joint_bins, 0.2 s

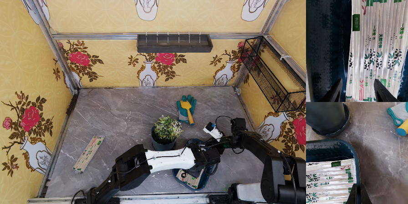R joints -7 79 38 -33 -40 -51, 263 -233 66, 31 61 -73, 79 -59 -16, 6. L joints -75 125 101 -60 -14 -44, 152 -114 49, 25 -2 -97, -49 -87 -11, 53. Camera -137 62 882, 65 -2 -76, -3 -100 0

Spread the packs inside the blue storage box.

128 128 128 128 128 128 0 128 128 129 127 128 128 148
